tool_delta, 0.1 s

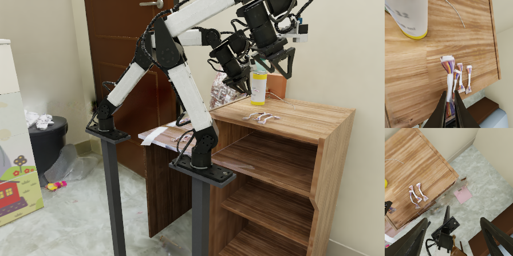R 243 129 809, 48 88 9, 19 0 -98, 94. L 207 248 1058, 56 83 1, 59 -39 -71, 14. Camera 523, 0 35 94, 100 0 0

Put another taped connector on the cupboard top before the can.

R500500500 L487496534501496498495
